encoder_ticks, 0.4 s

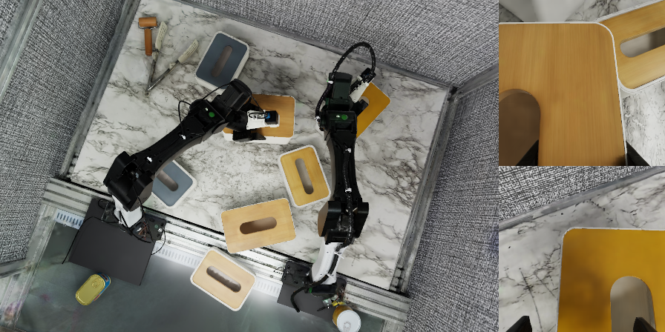R joints 16 132 116 -39 27 31, 578 -220 130, 62 -30 -72, -42 -91 1, 69. L joints -27 114 91 -36 33 37, 391 2 137, 13 -67 -73, -96 -26 6, 51. Camera 167 -29 1199, 10 3 -99, 31 -95 0
2232,3549,3372,1610,2356,2403,69,1744,3346,3081,1639,2420,2471,51

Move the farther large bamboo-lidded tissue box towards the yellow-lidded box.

2232,3549,3372,1610,2356,2403,68,1739,3405,3124,1673,2410,2488,32
